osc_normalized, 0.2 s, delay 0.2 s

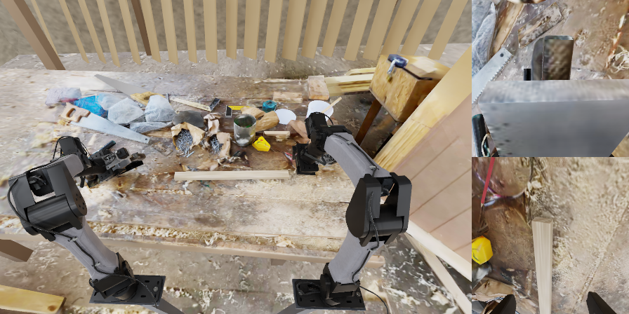R 397 -244 147, 28 14 -95, -95 -8 -30, 63. L 420 451 97, 66 -28 -70, -72 -49 -48, 54. Camera -125 -8 817, 64 0 -77, 2 -100 2

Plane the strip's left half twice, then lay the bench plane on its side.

[0.000, 0.000, 0.000, 0.000, 0.000, 0.000, -0.39, -0.094, -0.003, -0.103, 0.059, -0.044, 0.028, 0.71]
